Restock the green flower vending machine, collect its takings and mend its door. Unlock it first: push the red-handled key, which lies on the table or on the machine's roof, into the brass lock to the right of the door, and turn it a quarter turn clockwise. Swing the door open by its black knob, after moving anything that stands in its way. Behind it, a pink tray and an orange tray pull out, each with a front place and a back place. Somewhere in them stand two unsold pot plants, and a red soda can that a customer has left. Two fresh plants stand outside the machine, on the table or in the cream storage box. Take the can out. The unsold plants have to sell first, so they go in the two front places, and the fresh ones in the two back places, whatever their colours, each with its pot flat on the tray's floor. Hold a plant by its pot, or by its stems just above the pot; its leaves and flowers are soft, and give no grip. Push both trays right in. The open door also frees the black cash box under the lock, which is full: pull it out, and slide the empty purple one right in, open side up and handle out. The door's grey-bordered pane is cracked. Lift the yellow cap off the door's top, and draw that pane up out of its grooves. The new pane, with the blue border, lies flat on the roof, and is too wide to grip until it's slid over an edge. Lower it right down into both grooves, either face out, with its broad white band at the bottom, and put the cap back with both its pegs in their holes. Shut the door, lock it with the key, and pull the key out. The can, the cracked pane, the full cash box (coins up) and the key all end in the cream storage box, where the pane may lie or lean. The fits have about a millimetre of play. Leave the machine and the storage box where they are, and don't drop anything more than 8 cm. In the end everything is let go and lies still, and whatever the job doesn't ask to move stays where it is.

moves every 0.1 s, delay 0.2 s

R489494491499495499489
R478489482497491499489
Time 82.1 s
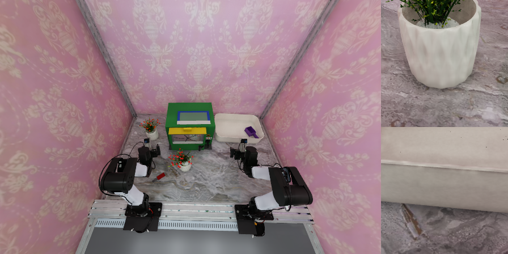C552 R582707367496550586600503503093 L428706374490537592599499511093

R470483475496487498494
R466482470495484498489
R466489467492484497489
R466494465490484496494
R465494466490483496490
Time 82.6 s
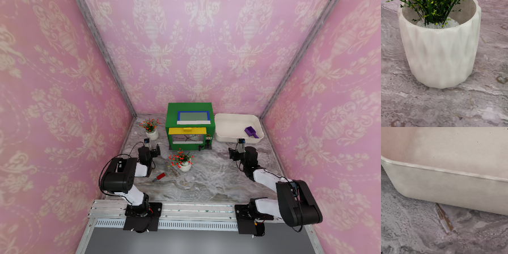C552 R573699362487550586599502514075 L428706374490537592599499511093

R465491469492484496490
R465487471493484497494
R464487473493484497493
R464487474494484496493
R463488475494485496500
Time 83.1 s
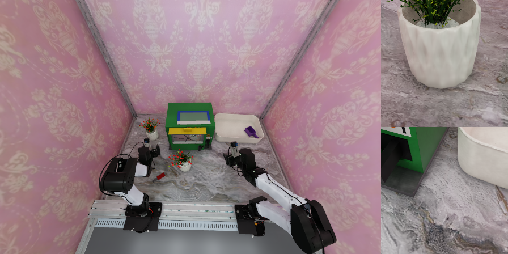C552 R558695350471558576594501535061 L428706374490537592599499511093

R462489476495485496495
R463488478496486496495
R464488481497487497500
R463491484497487497500
R462493486496488496500
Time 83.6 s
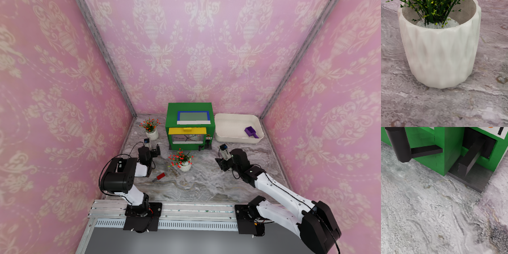C552 R541691340457564564583501555052 L428706374490537592599499511093

R461493487497488496500
R460492488498488497500
R460492488498488497500
R462493490498488497500
R472494493499492498500
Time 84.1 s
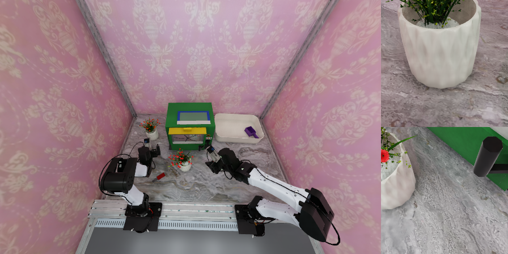C552 R524689334448569551571500571052 L428706374490537592599499511093

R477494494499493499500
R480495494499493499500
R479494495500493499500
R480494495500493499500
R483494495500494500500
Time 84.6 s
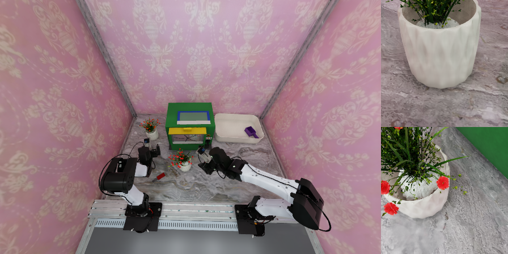C552 R513689332445571544563500578052 L428706374490537592599499511093

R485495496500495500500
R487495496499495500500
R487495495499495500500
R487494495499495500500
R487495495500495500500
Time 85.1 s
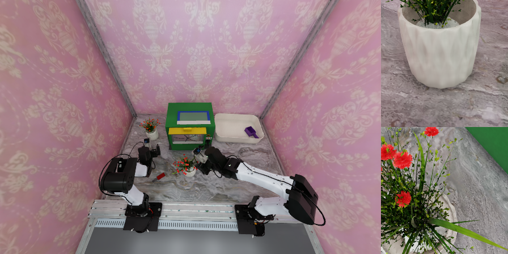C552 R508689331444572541559500581052 L428706374490537592599499511093

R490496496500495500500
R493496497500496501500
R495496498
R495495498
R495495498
